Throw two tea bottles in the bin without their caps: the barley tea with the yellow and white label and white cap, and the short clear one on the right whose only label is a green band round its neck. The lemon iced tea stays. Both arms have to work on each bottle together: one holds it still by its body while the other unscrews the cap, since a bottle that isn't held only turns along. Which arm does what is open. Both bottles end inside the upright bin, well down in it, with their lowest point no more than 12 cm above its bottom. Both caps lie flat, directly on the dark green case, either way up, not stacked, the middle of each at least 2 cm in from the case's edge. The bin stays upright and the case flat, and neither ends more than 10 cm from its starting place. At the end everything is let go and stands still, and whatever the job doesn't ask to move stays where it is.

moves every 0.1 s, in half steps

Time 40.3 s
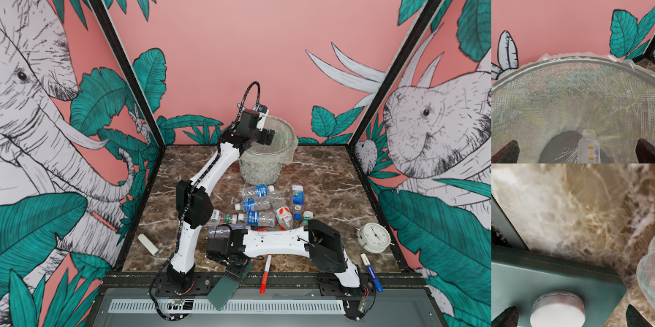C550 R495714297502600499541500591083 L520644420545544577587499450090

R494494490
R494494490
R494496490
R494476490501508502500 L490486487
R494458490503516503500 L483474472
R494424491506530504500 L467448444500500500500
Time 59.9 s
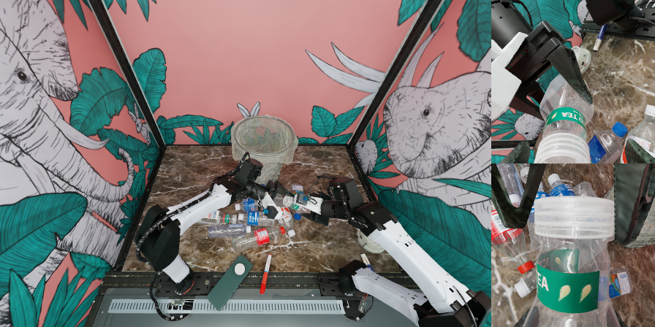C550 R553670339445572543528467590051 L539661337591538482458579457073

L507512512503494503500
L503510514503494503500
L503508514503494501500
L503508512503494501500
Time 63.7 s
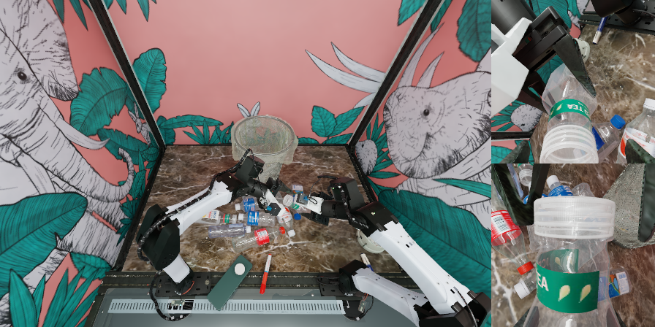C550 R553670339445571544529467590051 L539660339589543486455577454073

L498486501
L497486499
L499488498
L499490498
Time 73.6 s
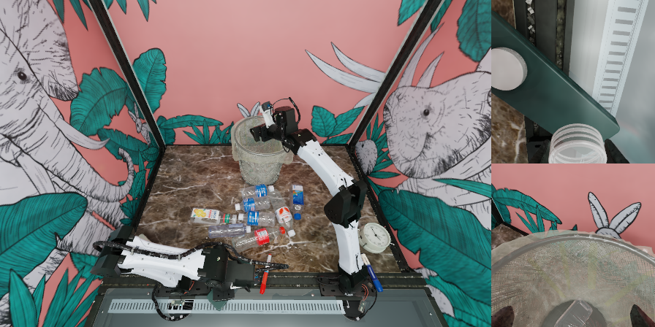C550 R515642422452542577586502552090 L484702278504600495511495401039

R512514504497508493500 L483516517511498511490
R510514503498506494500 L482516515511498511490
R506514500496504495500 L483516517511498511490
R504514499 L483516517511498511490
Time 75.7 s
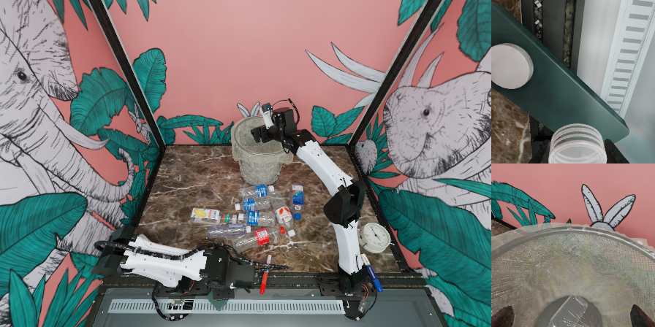C550 R516644422456545578587500549090 L483703280501600499511499401039

R500496500 L491502504502500506490
R500494500 L491502504502500506490
R500494500 L491502504502500506490
R509480486 L491514504502500506507
R516468470 L490524502502500506500
R528450450 L490532502502500506500
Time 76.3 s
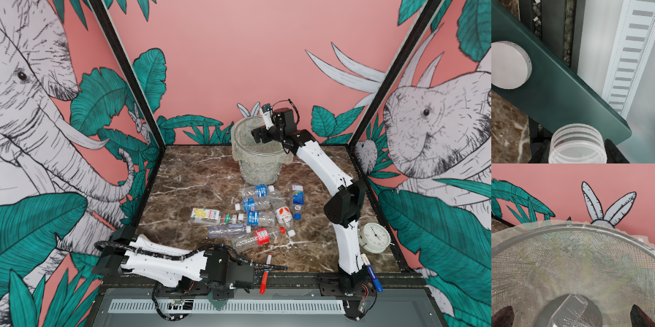C550 R517645422457547577587500549090 L482705280500600499511499401039

R540430431 L492534501
R544406421505500502500 L497532499
R548404415505500502500 L498528501
R549422410 L500524500
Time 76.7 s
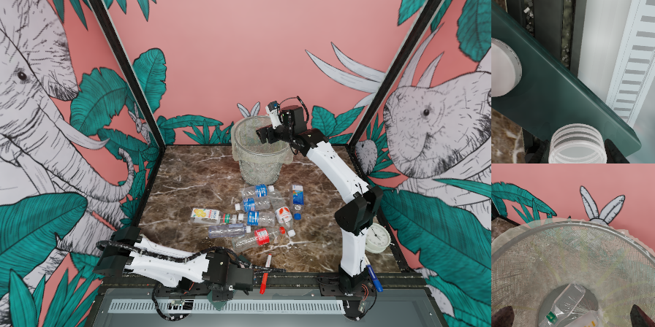C550 R522635412457546578587500549090 L481710279500600499511499401039

R546454415 L501522502
R547480413 L499518503
R548490415 L499514503
R549494412500498500500 L496512501
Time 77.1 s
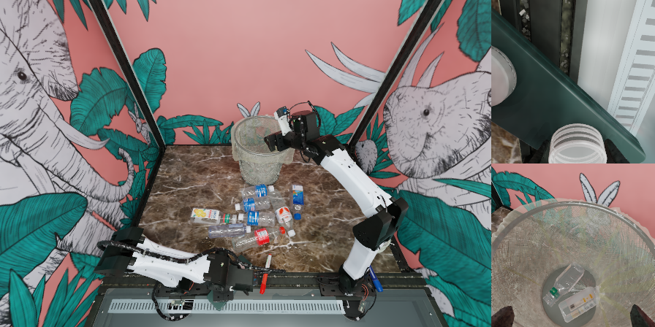C550 R529635398458550575587500549090 L482712279500600499511499401039

R548482415 L496510501
R546476415508498503500 L494508502
R546480415508498505500 L494506502
R544482421508500505500 L493504503
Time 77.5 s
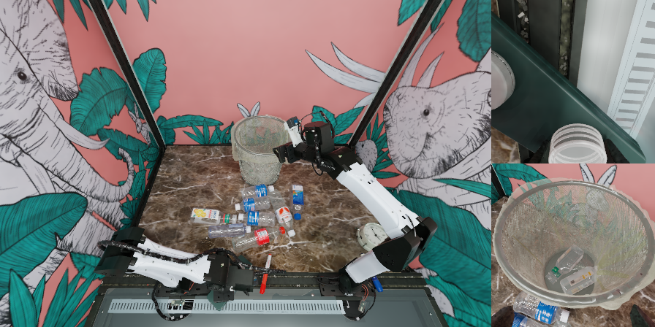C550 R537636385458551575587500549090 L482712279501600499511499401039

R539486429508500503500 L493504503
R531486443508500503500 L493504503
R527490453505498502500 L493504503
R521496462 L493504503
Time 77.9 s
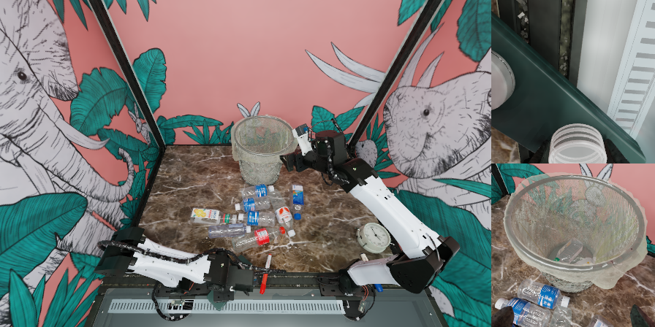C550 R542635376458550576587500549090 L482712279501600499511499401039

R519498467 L493504503
R518500469 L493504503
R516500470 L493504503
R515502473 L494502502
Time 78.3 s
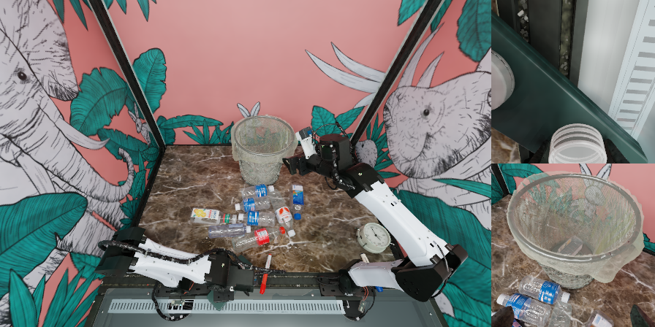C550 R544635373458549576587500549090 L482713279500600499511499401039

R515502473 L494502502
R515504473 L494502502
R513504473 L496502501
R511504479 L496502501
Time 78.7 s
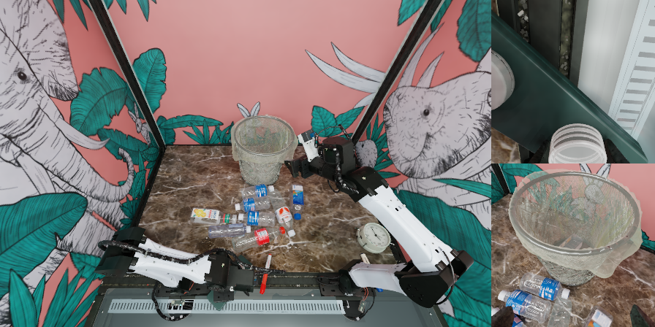C550 R545635371457549576587500549090 L482713279500600499511499401039

R509502484 L496502501
R506502489 L496502501
R506504489 L496502501
R506504489 L496502501
R506502489 L496502501
R506502489 L496502501
R506502489 L496502501
R506502489
R506502489 L496502501
R506502489 L496502501
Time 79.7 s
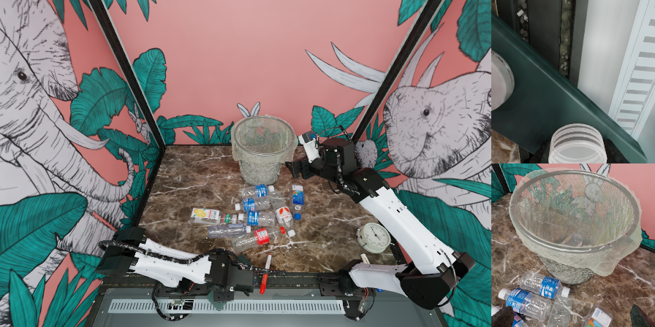C550 R546635370458549576587500549090 L482713279500600499511499401039

R505500492
R502498495
hold
hold
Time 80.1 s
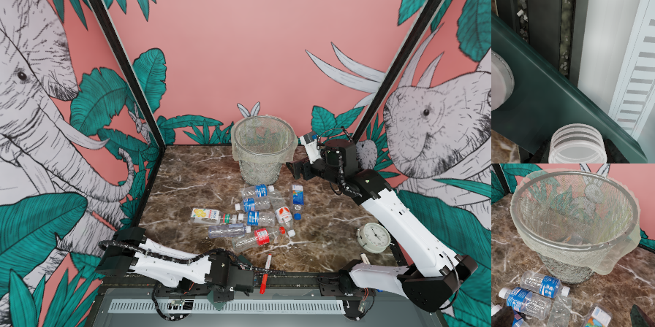C550 R546635369457549576587500549090 L482713279500600499511499401039

hold
hold
hold
hold
hold
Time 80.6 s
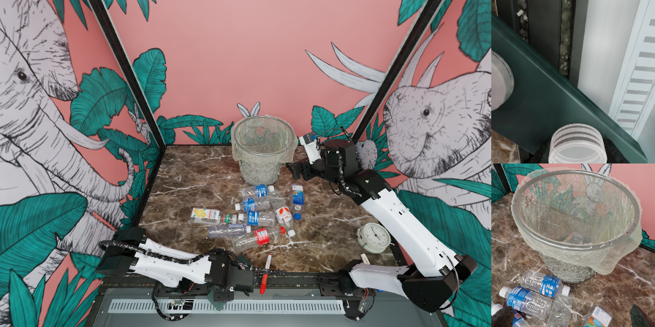C550 R546635369457549576587500549090 L482713279500600499511499401039

L496500501501500502533
L496500501501500502533
L500498500500500500520
L505496496
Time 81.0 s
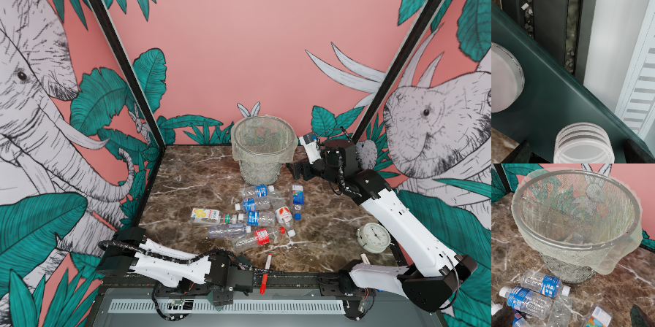C550 R546635369457549576587500550090 L481713280499600501511501401072

L504496494
L504496494
L504474494
L504452494
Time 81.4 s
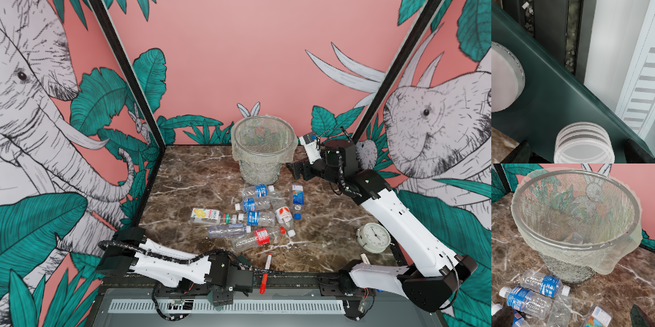C550 R546635369457549576587500549090 L480713280498600502511502401072

L504412494
L514378492496500495500
L517376493495500493500
L506394493
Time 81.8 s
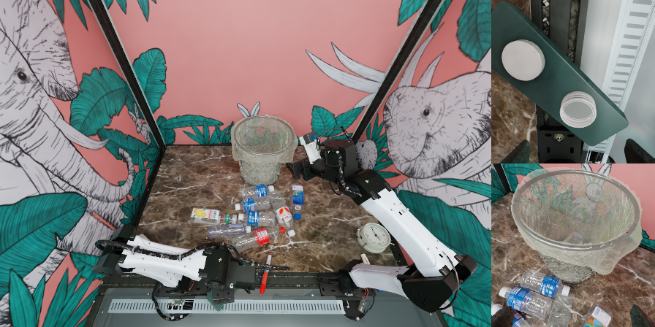C550 R546635369457549576587500549090 L482698280499600502511502401072

L493436494
L495460493
L502476493
L510478492495500493500
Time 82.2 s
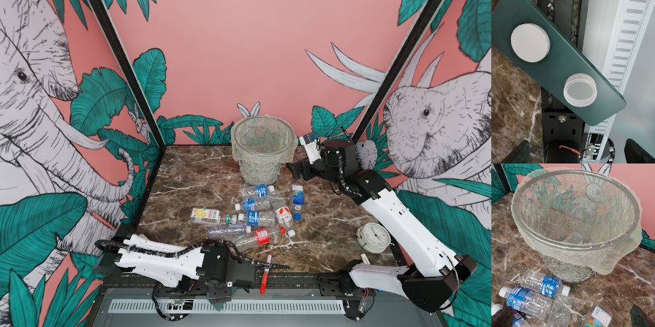C550 R546635369457549576587500549090 L479694281495600502511503401072

L516478492496500489500
L519478493496500489500
L519478493496498489500
L519478493496498489500
L519478493496498489500
L520478492494500490500
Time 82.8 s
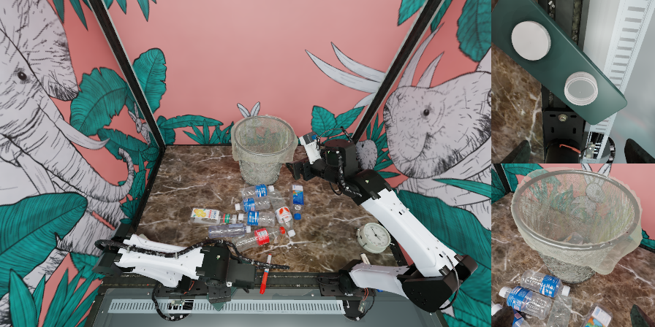C550 R546635369457549576587500549090 L479694281494600503511503401072

L520478490494500490500
L520478490494500490500
L520478492493500488500
L520478492493500488500
L520478490493500488500
L520478490493500488500
L520478490493500488500
L520478490494500490500
L520478490494500490500
L520478490494500490500
L520478492493500488500
L520478492493500488500
L520480492493500488500
L522478489493500488500
L522478489493500488500
L522478489493500488500
L520480490494500490500
L522478489493500488500
L518482491494500490500
L516484492494500491500
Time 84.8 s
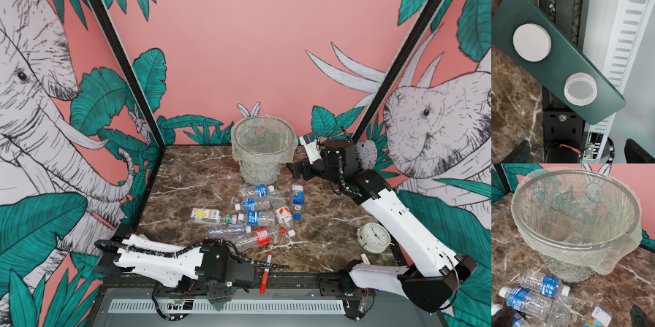C550 R546635369457549576587500549090 L480694281495600502511503401072

L516484492494500491500
L516484492494500491500
L516484492494500491500
L516484492494500491500
L514488492494500491500
L509492494496500495500
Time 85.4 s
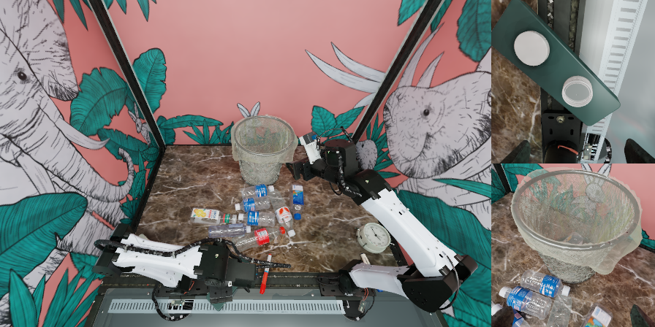C550 R546635369457549576587500549090 L481692280498600501511501401072

L505496496
L503498497
L504498499
hold
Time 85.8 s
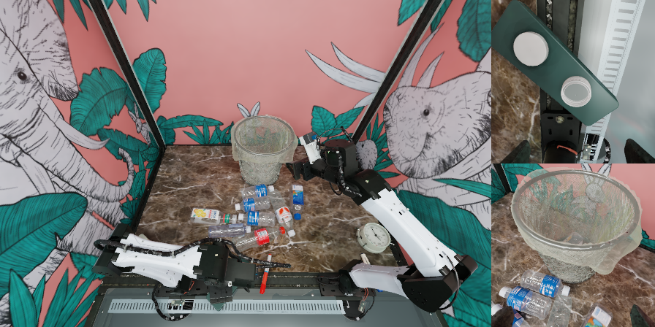C550 R546635369457549576587500549090 L481692280499600501511501401072

hold
hold
hold
hold
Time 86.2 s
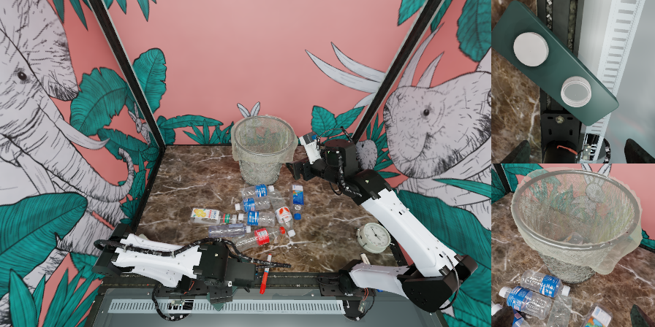C550 R546635369457549576587500549090 L481692280499600501511501401072

hold
hold
hold
hold
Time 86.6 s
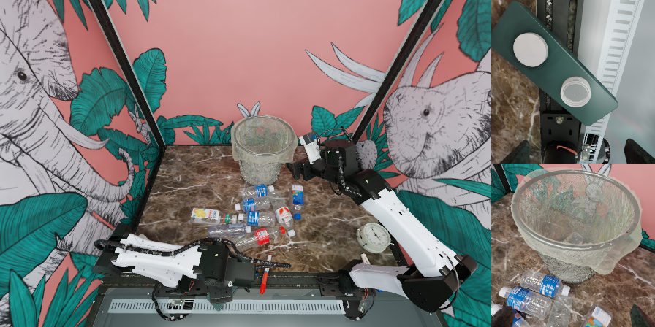C550 R546635369457549576587500549090 L481692280499600500511501401072

done
